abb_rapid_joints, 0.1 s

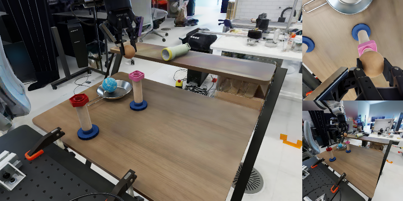R joints 28 28 -15 -101 -6 121 128, 615 107 198, -7 -24 -97, 93 -36 2, 33. Camera 185 -321 401, 65 53 -55, 61 -79 -4
MoveAbsJ [27.8,28.5,-15.5,-101.2,-5.7,121.3,128.3], vmax, fine, tool0;
g_MoveTo 32.9;

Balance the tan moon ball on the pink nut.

MoveAbsJ [27.8,29.8,-16.3,-101.2,-9.0,120.8,125.5], vmax, fine, tool0;
g_MoveTo 0.0;
